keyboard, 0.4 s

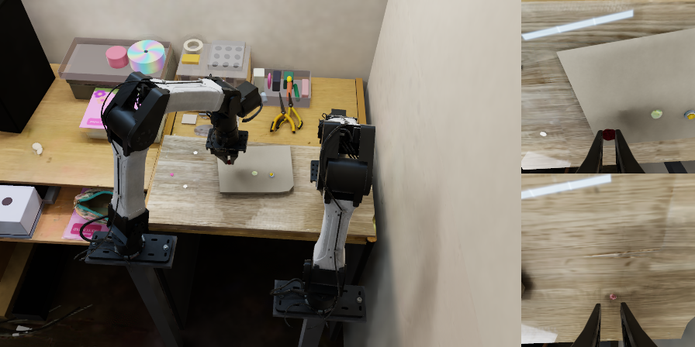R 181 1028 721, 0 100 0, 100 0 -8, 23. L -80 995 799, 1 100 2, 99 -1 -12, 15. Camera 1056, 0 80 60, 100 0 0

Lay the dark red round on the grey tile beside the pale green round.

L> d16 f28 s3 x15
